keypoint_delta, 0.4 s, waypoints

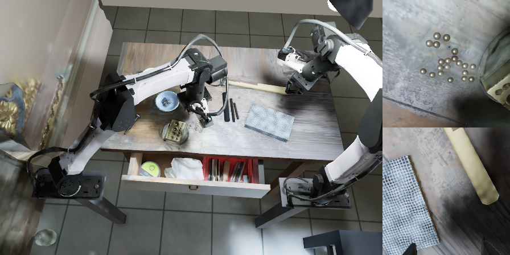R 351 751 542, -23 96 18, 66 1 76, 50. L 15 824 487, -3 100 -1, -90 -3 -43, 26. Camera 886, 1 89 45, 100 -1 0

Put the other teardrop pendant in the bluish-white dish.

R500500500497500496503500503 L446487534517500488487499512
